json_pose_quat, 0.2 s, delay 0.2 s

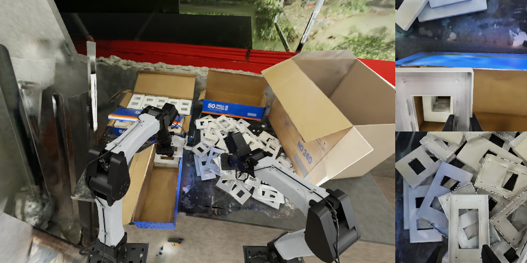R 337 -128 130, 53 11 -84, 12 -99 -5, 41. L 364 122 132, 4 -14 -99, -100 0 -4, 16. Camera -104 18 841, 65 -1 -76, 2 -100 3
{"right": {"position": [0.337, -0.128, 0.130], "rotation": [0.043, -0.958, -0.050, -0.278], "gripper": 0.041}, "left": {"position": [0.364, 0.122, 0.132], "rotation": [0.038, 0.703, -0.707, 0.064], "gripper": 0.016}}

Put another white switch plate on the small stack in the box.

{"right": {"position": [0.346, -0.117, 0.115], "rotation": [0.044, -0.954, -0.047, -0.292], "gripper": 0.040}, "left": {"position": [0.377, 0.134, 0.137], "rotation": [0.043, 0.693, -0.716, 0.066], "gripper": 0.000}}
